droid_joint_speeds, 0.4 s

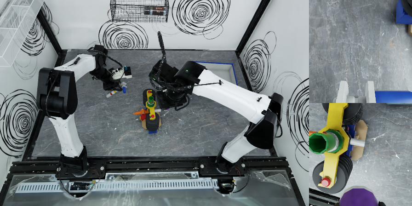R joints 54 88 86 -74 6 37, 201 -55 219, 24 14 -96, 29 -95 -7, 38. L joints -10 110 82 -51 27 69, 379 160 103, 9 -48 -88, -99 -16 -1, 25. Camera -196 20 860, 53 -4 -85, -3 -100 3

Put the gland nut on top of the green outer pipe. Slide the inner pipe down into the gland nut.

[-0.02, 0.28, 0.41, -0.15, -0.02, -0.04, 0.73, 0.03, -0.45, -0.65, 0.45, 0.40, -0.16, 0.85]
